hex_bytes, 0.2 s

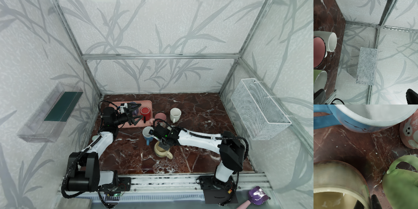R 49 802 356, -11 93 36, 47 -27 84, 7. L -105 633 476, 85 7 52, -1 -99 15, 96. Camera 889, 0 77 64, 100 0 0

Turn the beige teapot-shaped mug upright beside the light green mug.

80A800805800800800FFF800800800800800800000
